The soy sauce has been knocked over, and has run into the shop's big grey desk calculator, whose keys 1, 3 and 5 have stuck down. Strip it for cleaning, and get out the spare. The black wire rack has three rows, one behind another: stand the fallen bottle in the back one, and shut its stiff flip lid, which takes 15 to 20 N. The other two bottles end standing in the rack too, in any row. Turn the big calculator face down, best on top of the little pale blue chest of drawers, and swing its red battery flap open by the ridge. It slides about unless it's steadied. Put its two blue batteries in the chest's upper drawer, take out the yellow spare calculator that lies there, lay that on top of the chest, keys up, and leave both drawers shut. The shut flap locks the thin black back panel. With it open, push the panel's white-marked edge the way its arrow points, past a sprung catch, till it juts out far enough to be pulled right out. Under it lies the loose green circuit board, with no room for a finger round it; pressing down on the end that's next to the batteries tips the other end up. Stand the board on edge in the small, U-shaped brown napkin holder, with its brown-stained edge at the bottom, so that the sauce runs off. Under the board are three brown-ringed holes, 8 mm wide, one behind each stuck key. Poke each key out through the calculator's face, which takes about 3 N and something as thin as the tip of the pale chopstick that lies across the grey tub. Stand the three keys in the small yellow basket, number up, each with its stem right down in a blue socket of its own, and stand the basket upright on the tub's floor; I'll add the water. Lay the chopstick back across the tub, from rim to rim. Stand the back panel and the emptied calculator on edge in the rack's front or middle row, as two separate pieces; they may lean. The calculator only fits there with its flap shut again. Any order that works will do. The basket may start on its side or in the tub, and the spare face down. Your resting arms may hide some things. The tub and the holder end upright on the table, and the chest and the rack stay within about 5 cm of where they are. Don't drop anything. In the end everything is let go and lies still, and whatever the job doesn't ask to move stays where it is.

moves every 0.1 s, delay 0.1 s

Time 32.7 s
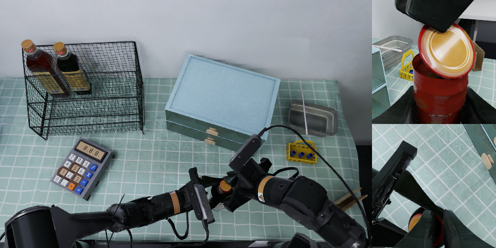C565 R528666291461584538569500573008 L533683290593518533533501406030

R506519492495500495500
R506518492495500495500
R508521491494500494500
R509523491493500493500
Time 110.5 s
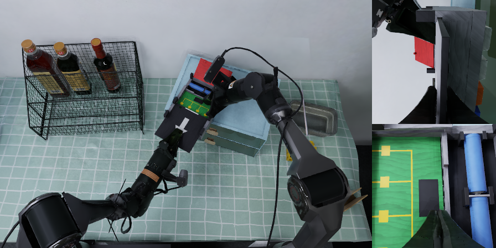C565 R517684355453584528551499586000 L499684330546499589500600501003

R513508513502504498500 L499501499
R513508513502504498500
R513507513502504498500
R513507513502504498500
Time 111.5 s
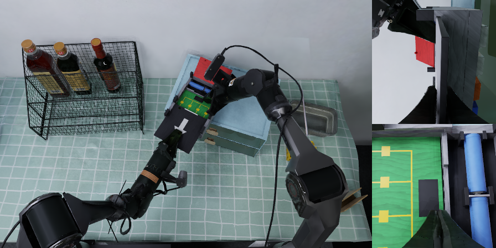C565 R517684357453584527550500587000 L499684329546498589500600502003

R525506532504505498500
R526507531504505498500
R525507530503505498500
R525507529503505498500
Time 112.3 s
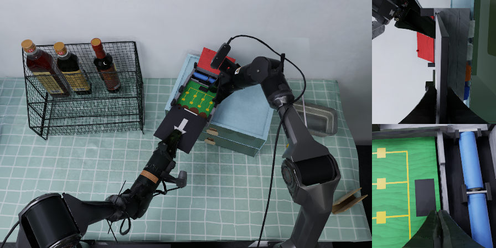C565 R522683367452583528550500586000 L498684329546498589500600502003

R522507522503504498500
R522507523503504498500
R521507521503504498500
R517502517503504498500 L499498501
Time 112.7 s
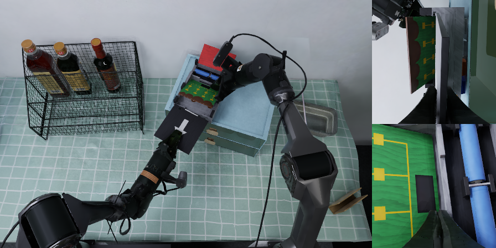C565 R524685369453584528551500586000 L499684329547499589498600502003

R514501512502503498500 L499497501
R512502510502503498500 L500495501
R511502509502503499500 L500495501
R511501508502503499500 L500496501
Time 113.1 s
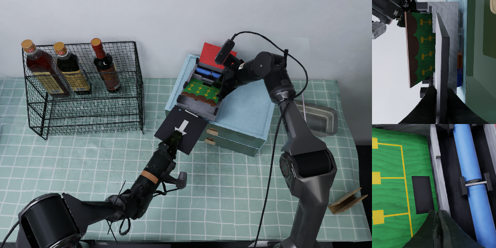C565 R525685371454584529551499586000 L499685329547500588498600501003

R511502508502503499500 L500496501
R511502508502503499500 L500496501
R510501508501503499500 L500496501
R509501507501503499500 L500497501
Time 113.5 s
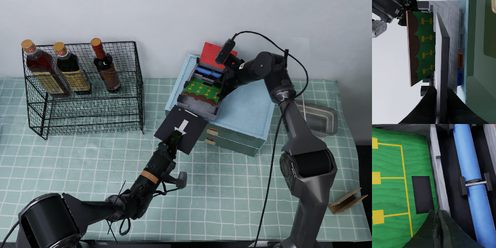C565 R525685371454584530552498586000 L499685329546500589499600501003

R509501506 L500497500
R508501506 L501498500
R508502506
R508501506
R508501506
R508501506 L485484496497497500498
R508501506 L470470492495493500498
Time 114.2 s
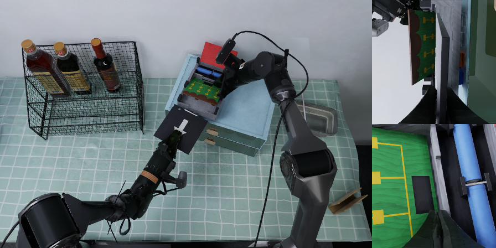C565 R526685372454584530552498586000 L498683329546499589499600501003

R508501506 L459475493490491500498
R508501506 L455491496485491501498
R508501506 L461503498484493502498
R508501506 L467509511483495504498
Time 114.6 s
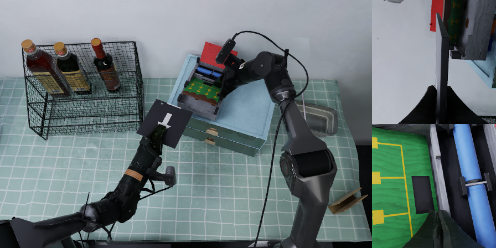C565 R526685372454584530552498586000 L486672327537504593504600494003

R508501506 L472512523481497505498
R508501506 L478510527482499505498
R508501506 L477506525484500505498
R508501506 L474505523485500506498
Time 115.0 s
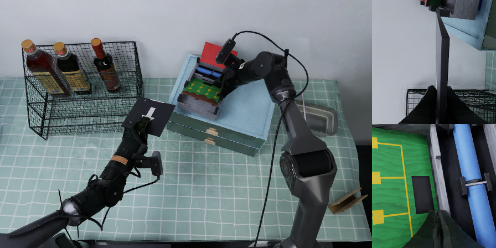C565 R526685372454584530552498586000 L475674335530523593503597475003

R508501506 L470506523485499506498
R508501506 L479505515489500505498
R508501506 L476506511489500505498
R508501506 L470508510487499506498
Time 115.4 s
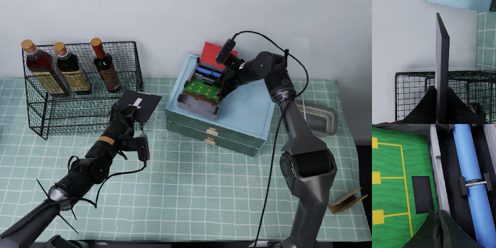C565 R526685372454584530552498586000 L466674343526536590501593463003

R508501506 L462509511485497506498
R508501506 L472509507489498505498
R508501506 L471510502489498505498
R508501506 L466511500487498506498
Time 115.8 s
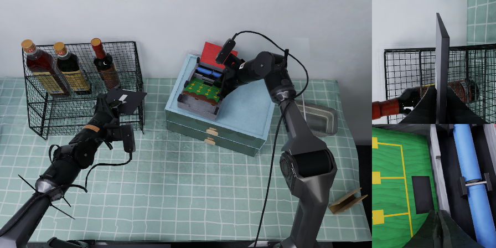C565 R526685372454584530552498586000 L454674346520547586499588452003

R508501506 L459510500485497506498
R508501506 L471509499488498505498
R508501506 L471509495488497504498
R508501506 L466510492487496504498
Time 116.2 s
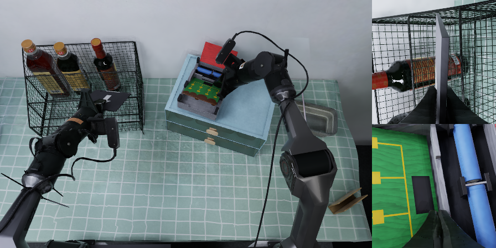C565 R526685372454584530552498586000 L444674347515556582498583444003

R508501506 L458510491485494504498
R508501506 L469509492488496503498
R508501506 L470509488488496503498
R508501506 L467509484487495503498
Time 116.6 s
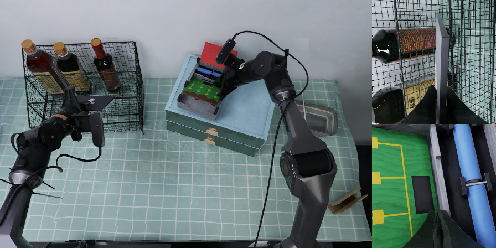C565 R526685372454584530552498586000 L432674345508565576499576435003

R508501506 L461508481485493503498
R508501506 L471507485488495502498
R508501506 L470508486487495501498
R508501506 L466509486486495501498
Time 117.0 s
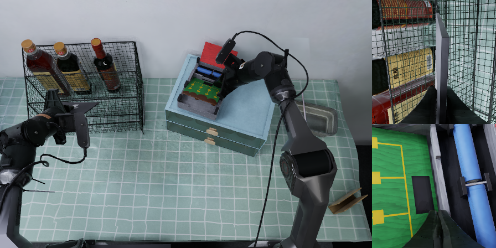C565 R526685372454584530552498586000 L421674341501572569503569428003

R508501506 L459510484485494502498
R508501506 L471510487488496502498
R508501506 L472515497488498501498
R508501506 L470519506488500501498
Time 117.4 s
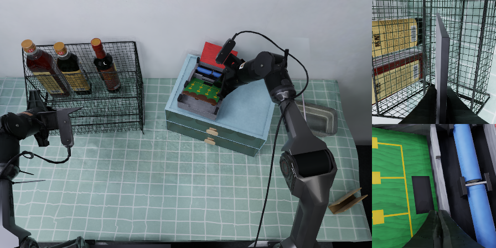C565 R526685372454584530552498586000 L410675338495579561507561421003

R508501506 L467522510487500501498
R508501506 L475532507487501500498
R508501506 L485541503487501499498
R508501506 L493534498490502499498
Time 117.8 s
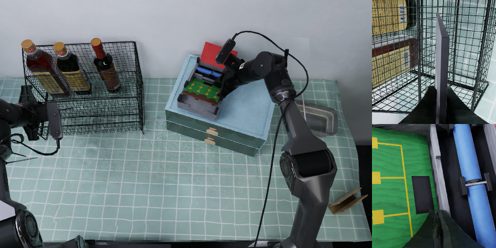C565 R526685372454584530552498586000 L401681342494585553508553416003

R508501506 L497535499486502499498
R508501506 L498537501483501499498
R508501506 L499532500484501499498
R508501506 L502530498485501499498
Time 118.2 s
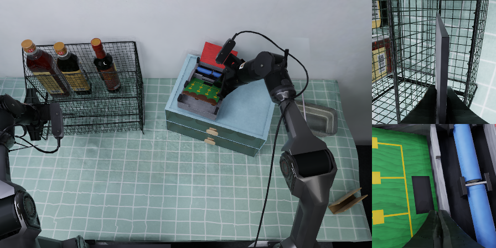C565 R526685372454584530552498586000 L398691344494591542509543410003

R508501506 L503526497487502499498
R508501506 L503524497488502499498
R508501506 L503520496489501499498
R508501506 L503517495491501499498
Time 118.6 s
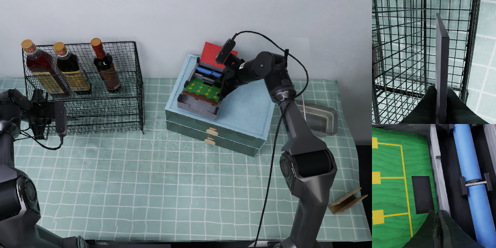C565 R526685372454584530552498586000 L398698345495594533509533406003

R508501506 L503515495492501499498
R508501506 L503515495492502499498
R508501506 L503515495492502499498
R508501506 L504515494492502499498
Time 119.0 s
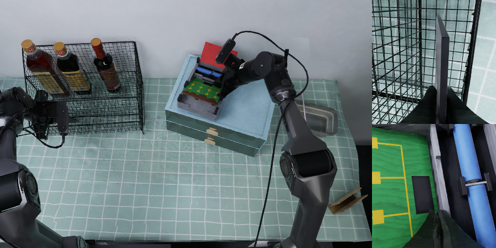C565 R526685372454584530552498586000 L397702346495596529509529405003

R508501506 L504514494492501499498
R508501506 L503512494493501499498
R508501506 L503509494494501499498
R508501506 L503507493495502499498
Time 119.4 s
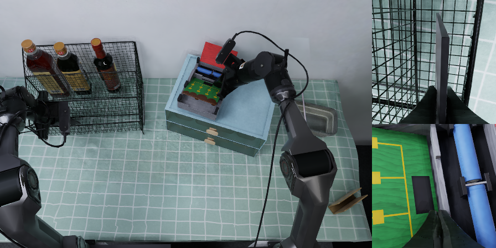C565 R526685372454584530552498586000 L398705346496597526510526404003

R508501506 L503505493496502499498
R508501506 L503505493496502499498
R508501506 L503505493496502499498
R508501506 L503505494496502500498
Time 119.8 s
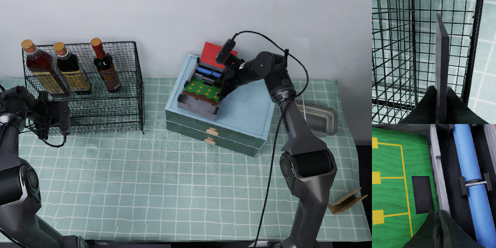C565 R526685372454584530552498586000 L398705346496597525510525404003

R508501506 L502504496497501500498
R508501506 L502503497
R508501506 L501502498
R508501506 L501502498
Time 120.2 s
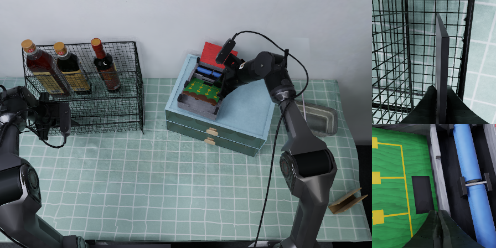C565 R526685372454584530552498586000 L398705345496597523509523403003

R508501506 L501502498
R508501506 L501502498
R508501506 L501501498
R508501506 L501501499
R508501506 L501501499
R508501506 L500501498
R508501506 L500501499
R508501506
R508501506
R508501506 L500501499500500499524
R508501506 L500501499500500499524
R508501506 L500500500500500500516
R508501506 L501502497
R508501506 L501502496
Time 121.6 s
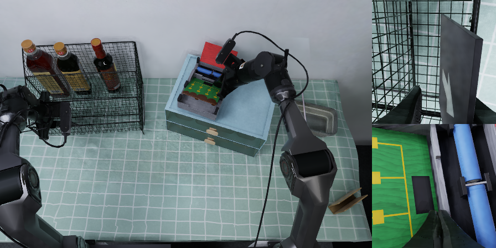C565 R526685372454584530552498586000 L398705346496597524508524403025

R508501506 L500502496
R508501506 L500502496
R508501506 L500502496
R508501506 L500502496
R508501506 L500502496
R508501506 L500502496
R508501506 L503481492
R508501506 L506460489498500501500
R508501506 L519457489499500504500
R508501506 L530461492501500507500
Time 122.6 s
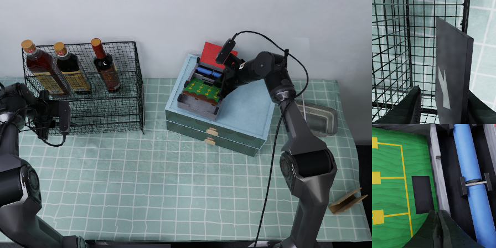C565 R526685372454584530552498586000 L400701343497598520508520402025

R508501506 L534468502505501509500
R508501506 L536473505508501510500
R508501506 L536476504509501510500
R508501506 L537478502510501510500
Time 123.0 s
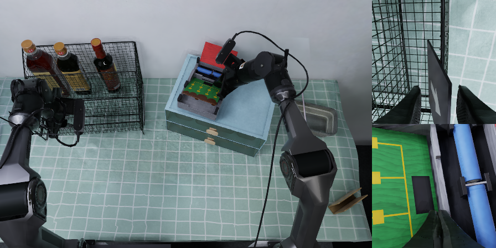C565 R526685372454584530552498586000 L413693341489598519505519402026

R508501506 L537478502512501509500
R508501506 L538477501514502508500
R508501506 L538476501515502507500
R508501506 L538474502517503505500
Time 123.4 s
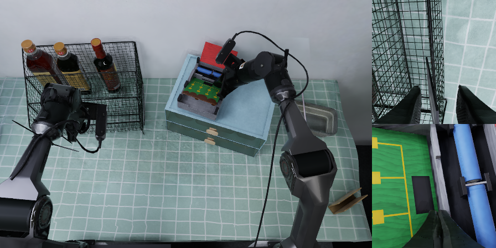C565 R526685372454584530552498586000 L425689338479595524500524403026

R508501506 L539473502519503503500
R508501506 L539473501519504502500
R508501506 L541474504520504501500
R508501506 L542474507521504500500
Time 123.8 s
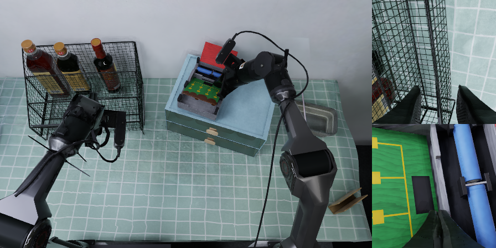C565 R526685372454584530552498586000 L438684335474590536495536407026

R508501506 L543475510521505500500
R508501506 L543477516521505499500
R508501506 L544479522521505499500
R508501506 L544481526520505498500
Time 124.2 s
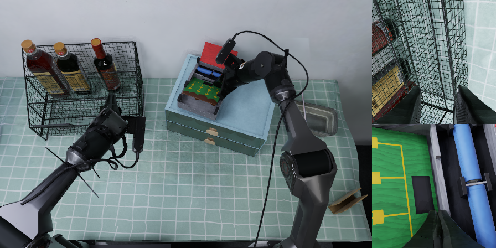C565 R526685372454584530552498586000 L450679336472581551490550414026

R508501506 L547484527518506498500
R508501506 L550484526518506496500
R508501506 L551483525517507495500
R508501506 L552483522517508494500
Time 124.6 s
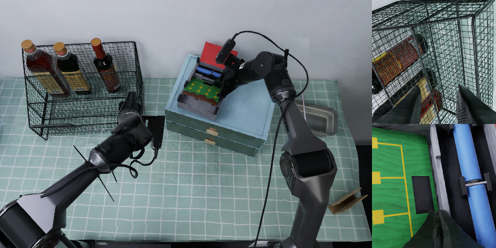C565 R526685372454584530552498586000 L463678342472573563486562423026

R508501506 L553483519516508494500
R508501506 L554484516516508494500
R508501506 L555485513515509493500
R508501506 L556485510514510492500
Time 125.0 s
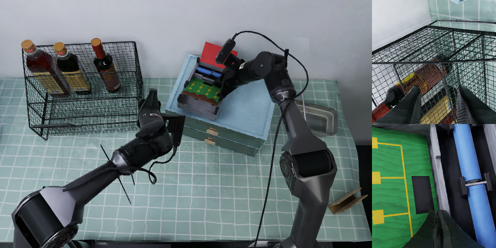C565 R526685372454584530552498586000 L476677346476564573482571432026

R508501506 L556484508514510491500
R508501506 L556485505513511491500
R508501506 L556485502513511491500
R508501506 L553486501511511491500
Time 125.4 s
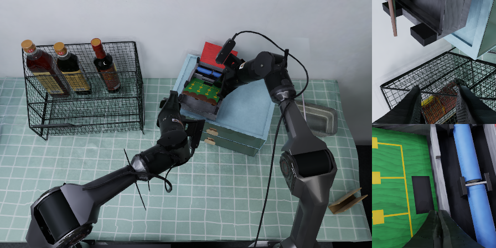C565 R526685372454584530552498586000 L493676347485555582480580443026

R508501506 L542486501509509492500
R508501506 L537486500507508492500
R508501506 L534487499507508492500
R508501506 L533487498506508492500
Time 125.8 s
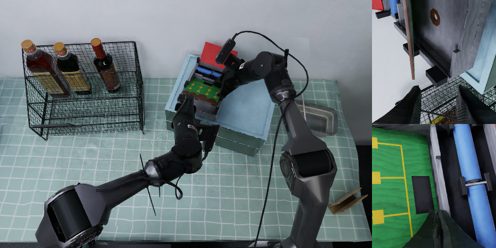C565 R526685372454584530552498586000 L501676347490550586480583449026

R508501506 L530488498506508493500
R508501506 L527487499505507493500
R508501506 L525487499505506494500
R508501506 L523487500504506494500
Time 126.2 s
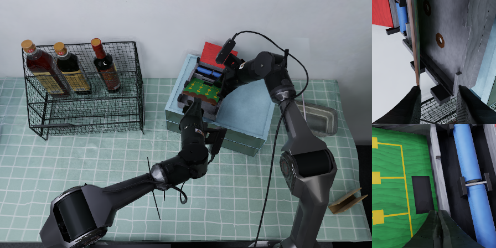C565 R526685372454584530552498586000 L507676346494547588480586452026

R508501506 L522488499504506494500
R508501506 L522488499504506494500
R508501506 L522488499504506494500
R508501506 L519488500503506494500
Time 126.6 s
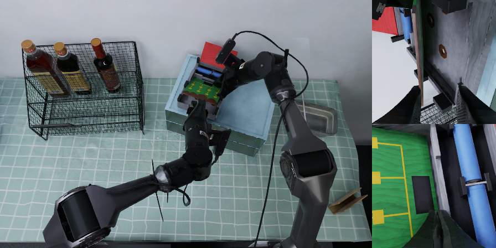C565 R526685372454584530552498586000 L509676345496546589480587454026

R508501506 L516488500502506494500
R508501506 L514488501502505495500
R508501506 L514487501502505495500
R508501506 L513487501502505495500
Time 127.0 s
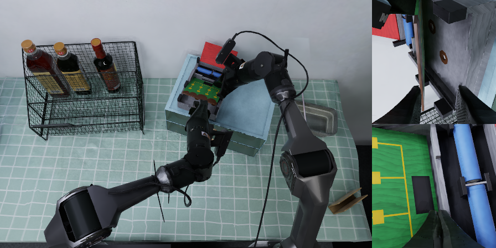C565 R526685372454584530552498586000 L511676345497545589480587455026

R508501506 L513488500502505495500
R508501506 L510491500502504496500
R508501506 L506492500502502498500
R508501506 L503493500
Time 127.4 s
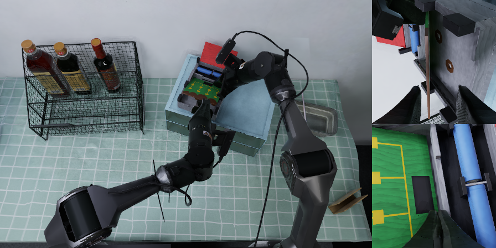C565 R526685372454584530552498586000 L513675345502545590481588456026

R508501506 L501495500
R508501506 L500498500
R508501506
R508501506
R508501506 L499502509500500499500
R508501506 L498504516501500498500
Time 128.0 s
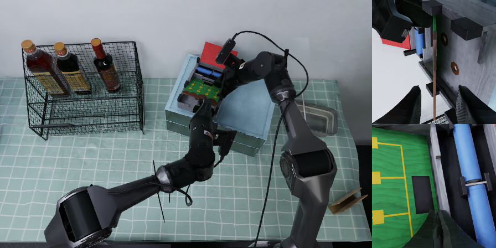C565 R526685372454584530552498586000 L514673345503544590482589458026

R508501506 L498504516
R508501506 L497508518
R508501506 L498511517
R508501506 L499512516
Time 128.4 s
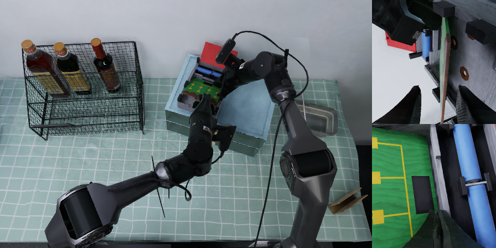C565 R526685372454584530552498586000 L515673349505542591484590459026

R508501506 L499510512
R508501506 L499509511
R508501506 L498509511
R508501506 L498510512
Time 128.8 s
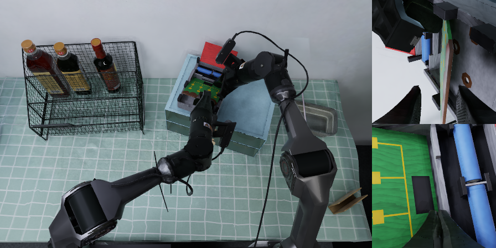C565 R526685372454584530552498586000 L515674352505542591485590459026

R508501506 L498511513
R508501506 L498510511
R508501506 L498509508
R508501506 L497507506
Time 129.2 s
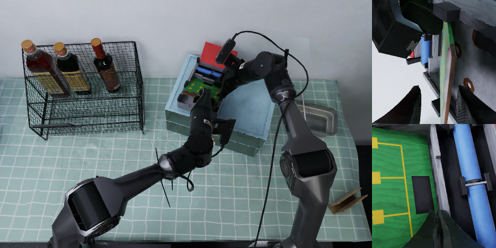C565 R526685372454584530552498586000 L515676355505542591485590459026

R508501506 L497506505
R508501506 L497506505
R508501506 L497506505
R508501506 L498506504
